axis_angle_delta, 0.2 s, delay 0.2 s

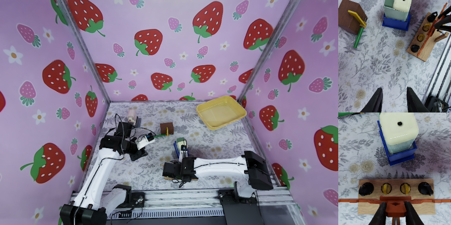R 149 -7 113, 53 -3 -85, -8 -100 -2, 26. L 197 198 200, 22 -47 -85, -90 -43 0, 33. Camera -128 76 911, 64 -2 -77, -3 -100 0

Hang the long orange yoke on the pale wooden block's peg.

right position: -0.1 0.0 -0.8; rotation: -0.41 0.89 0.21 2.2; gripper: 1.5
left rotation: 0.26 -0.95 0.17 0.1; gripper: 3.3
